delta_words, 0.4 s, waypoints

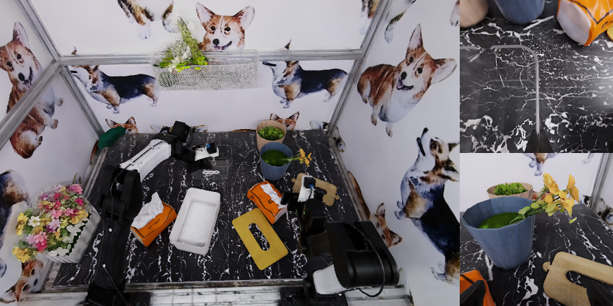R 250 767 482, 3 20 98, 100 4 -3, 93. L -89 778 589, 70 71 7, 3 7 -100, 3. Camera 882, -1 76 65, 100 1 0

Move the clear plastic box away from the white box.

R right 0 L right 2 down 1 near 1 cw 1 tipright 1 close 3
